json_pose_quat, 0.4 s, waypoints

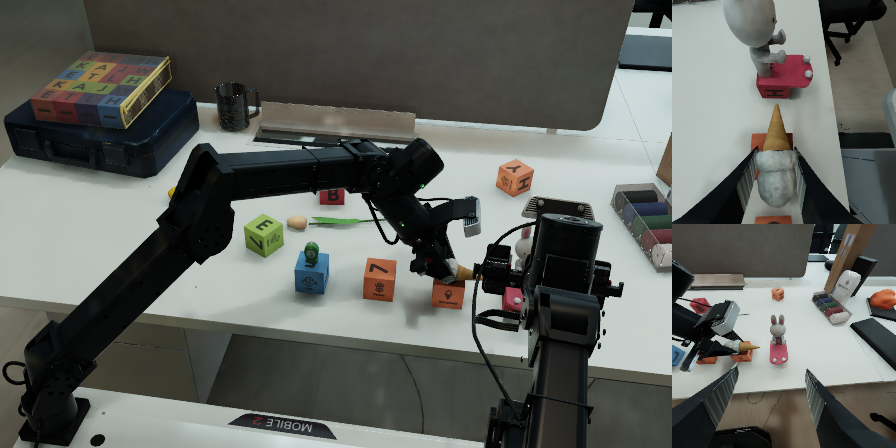R 213 -317 196, 88 -6 -47, -7 -100 -1, 74. L 336 -209 67, -2 -63 -78, -100 0 3, 36. Camera -461 -166 762, 78 14 -61, 17 -98 0
{"right": {"position": [0.213, -0.317, 0.196], "rotation": [0.014, 0.856, -0.033, 0.516], "gripper": 0.074}, "left": {"position": [0.336, -0.209, 0.067], "rotation": [0.244, 0.670, -0.664, 0.226], "gripper": 0.036}}

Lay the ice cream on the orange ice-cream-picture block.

{"right": {"rotation": [0.015, 0.856, -0.032, 0.516], "gripper": 0.075}, "left": {"position": [0.341, -0.211, 0.062], "rotation": [0.237, 0.670, -0.662, 0.239], "gripper": 0.019}}
